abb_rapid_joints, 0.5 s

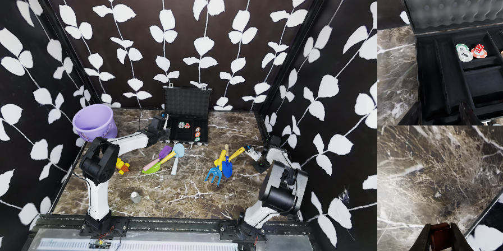R joints -25 93 55 -36 1 -62, 298 -446 40, 23 -13 -96, 57 -79 25, 26. L joints -28 116 77 -4 -10 -9, 494 81 83, 72 -18 -67, -24 -97 0, 49. Camera -124 -55 875, 64 0 -77, 2 -100 2
T_ROB_R: MoveAbsJ [-24.7,92.9,54.9,-36.3,1.4,-62.1], vmax, fine, tool0;
T_ROB_R: g_MoveTo 26.1;
T_ROB_L: MoveAbsJ [-28.2,116.0,77.5,-4.2,-10.4,-9.3], vmax, fine, tool0;
T_ROB_L: g_MoveTo 49.4;

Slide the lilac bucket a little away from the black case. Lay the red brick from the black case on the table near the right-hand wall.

T_ROB_R: MoveAbsJ [-25.0,93.1,48.9,-23.1,-2.7,-64.8], vmax, fine, tool0;
T_ROB_R: g_MoveTo 0.0;
T_ROB_L: MoveAbsJ [-28.4,116.4,77.9,-3.5,-11.7,-9.5], vmax, fine, tool0;
T_ROB_L: g_MoveTo 50.3;
